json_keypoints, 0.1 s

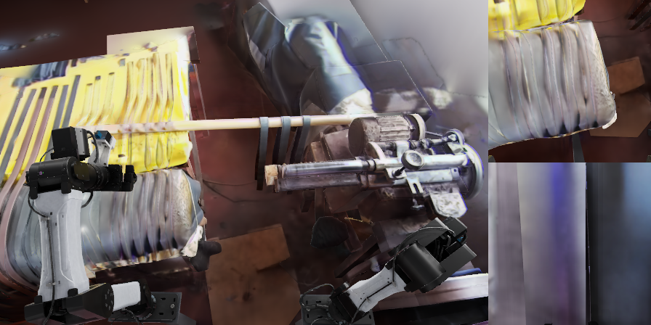R 189 -602 -14, 18 -33 -93, -98 -17 -13, 23. L 277 332 314, 48 -1 -88, -1 -100 0, 95. Camera -104 -37 974, 55 3 -83, 2 -100 -2
{"right": {"points": [167.9, -562.9, 97.5, 210.5, -598.3, -11.1, 168.4, -605.8, -16.6]}, "left": {"points": [219.5, 333.0, 419.0, 276.6, 274.7, 314.0, 277.7, 389.3, 313.4]}}

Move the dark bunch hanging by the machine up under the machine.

{"right": {"points": [191.3, -559.9, 90.5, 227.9, -595.9, -18.4, 208.5, -599.0, -22.1]}, "left": {"points": [219.5, 333.0, 419.1, 276.6, 274.6, 314.1, 277.7, 389.2, 313.5]}}
